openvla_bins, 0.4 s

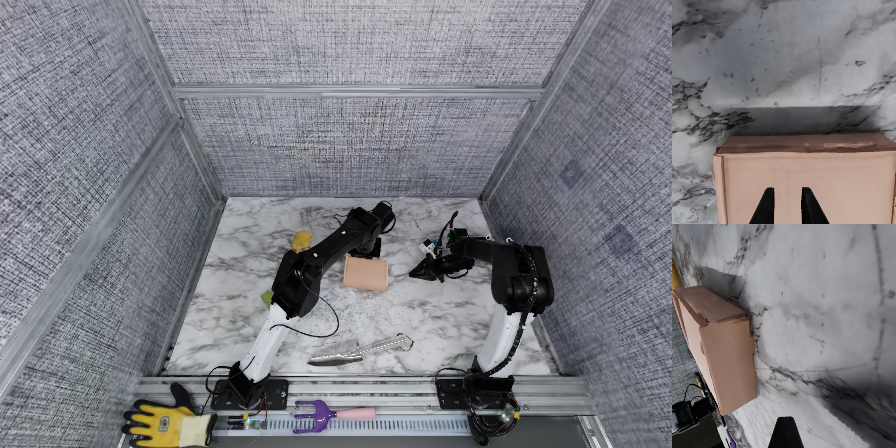R 264 173 961, -78 35 51, 61 55 56, 0. L 92 102 946, 3 41 91, 99 12 -9, 16. Camera 881, 0 -64 -77

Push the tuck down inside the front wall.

128 128 128 128 128 128 0 109 125 131 111 129 134 45
